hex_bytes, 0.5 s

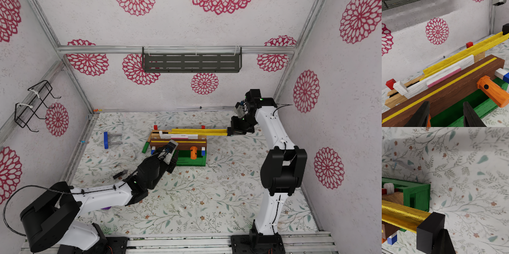R 189 697 547, -34 91 24, 94 33 8, 0. L -84 688 449, 39 20 90, 86 28 -43, 45. Camera 881, -1 77 64, 100 1 0

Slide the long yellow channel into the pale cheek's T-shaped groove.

80876283D800800800FFF80080080080080080080A
